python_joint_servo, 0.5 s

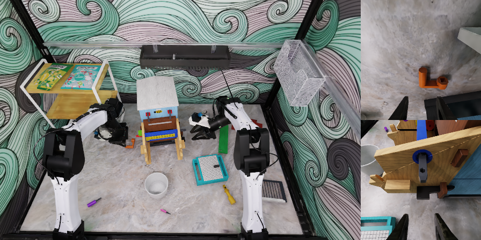R joints 7 135 116 -76 -55 -96, 424 -118 134, -13 81 -57, 99 17 2, 34. L joints -8 125 101 -60 10 -98, 435 209 61, 8 -18 -98, 100 -2 8, 38. Camera -124 -68 885, 65 1 -76, 1 -100 0
right.servo_j([0.118, 2.349, 2.028, -1.333, -0.962, -1.673])
right.gripper.move(0.034)
left.servo_j([-0.135, 2.188, 1.754, -1.042, 0.167, -1.706])
left.gripper.move(0.038)

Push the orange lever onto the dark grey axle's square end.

right.gripper.move(0.035)
left.servo_j([-0.143, 2.224, 1.709, -0.958, 0.165, -1.712])
